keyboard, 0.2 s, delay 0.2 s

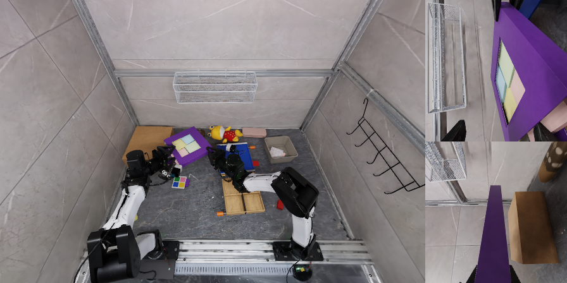R -22 693 528, -65 3 76, 1 100 -3, 23. L -188 653 481, 59 25 76, -12 97 -23, 64. Camera 892, 0 76 65, 100 0 0

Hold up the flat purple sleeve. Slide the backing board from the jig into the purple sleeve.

R> a1 s1 x23 L> a1 f2 x1
